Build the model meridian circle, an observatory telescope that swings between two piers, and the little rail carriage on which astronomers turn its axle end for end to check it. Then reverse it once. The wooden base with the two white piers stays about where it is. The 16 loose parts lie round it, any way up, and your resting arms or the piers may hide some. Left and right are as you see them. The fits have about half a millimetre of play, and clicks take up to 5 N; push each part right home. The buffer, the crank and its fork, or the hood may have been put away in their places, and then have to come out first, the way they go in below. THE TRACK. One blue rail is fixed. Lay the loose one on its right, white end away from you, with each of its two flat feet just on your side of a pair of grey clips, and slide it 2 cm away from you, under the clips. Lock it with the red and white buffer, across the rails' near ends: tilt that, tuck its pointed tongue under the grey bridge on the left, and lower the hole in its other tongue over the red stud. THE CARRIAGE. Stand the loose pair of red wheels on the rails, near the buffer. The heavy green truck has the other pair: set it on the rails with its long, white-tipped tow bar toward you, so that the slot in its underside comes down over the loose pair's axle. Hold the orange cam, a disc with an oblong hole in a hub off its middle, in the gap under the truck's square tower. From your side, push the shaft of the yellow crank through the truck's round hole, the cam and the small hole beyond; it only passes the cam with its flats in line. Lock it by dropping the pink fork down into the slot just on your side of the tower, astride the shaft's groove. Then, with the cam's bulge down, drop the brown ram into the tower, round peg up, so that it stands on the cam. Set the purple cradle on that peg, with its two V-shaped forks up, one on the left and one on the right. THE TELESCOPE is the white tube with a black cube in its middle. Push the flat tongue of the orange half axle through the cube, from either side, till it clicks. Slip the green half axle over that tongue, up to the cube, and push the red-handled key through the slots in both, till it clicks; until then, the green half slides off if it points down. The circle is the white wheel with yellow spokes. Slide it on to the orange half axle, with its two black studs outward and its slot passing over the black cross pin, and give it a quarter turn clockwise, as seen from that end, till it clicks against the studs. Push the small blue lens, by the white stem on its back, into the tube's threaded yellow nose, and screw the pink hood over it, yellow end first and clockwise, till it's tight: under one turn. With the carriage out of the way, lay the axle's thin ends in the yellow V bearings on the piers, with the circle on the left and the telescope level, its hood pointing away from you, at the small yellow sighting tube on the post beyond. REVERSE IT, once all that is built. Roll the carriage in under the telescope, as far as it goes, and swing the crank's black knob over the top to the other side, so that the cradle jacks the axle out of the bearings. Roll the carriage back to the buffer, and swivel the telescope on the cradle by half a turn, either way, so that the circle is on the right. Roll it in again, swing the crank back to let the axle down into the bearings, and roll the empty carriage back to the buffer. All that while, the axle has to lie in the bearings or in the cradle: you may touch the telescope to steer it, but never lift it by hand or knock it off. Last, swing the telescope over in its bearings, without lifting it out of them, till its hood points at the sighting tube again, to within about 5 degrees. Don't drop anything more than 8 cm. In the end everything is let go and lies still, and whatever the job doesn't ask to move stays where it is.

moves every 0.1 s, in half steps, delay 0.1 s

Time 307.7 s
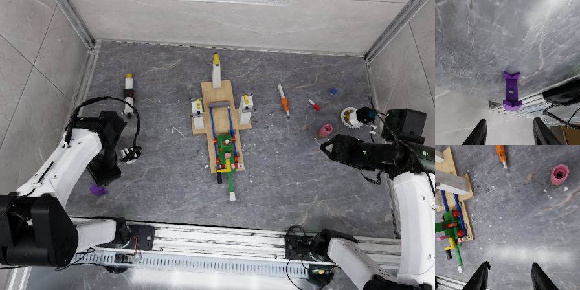C570 R577659304470586543591539486047 L411687288461588474559502419048

R487490483498494506500 L495498488492502503500
R489490485498494506500 L497498492
R489490487498496506500 L500498494
R493490490
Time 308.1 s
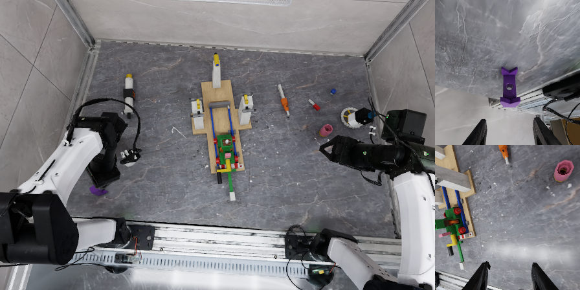C570 R576659303468585541591540487047 L410687286459586471557500418048

R496492494
R498494496
hold
hold
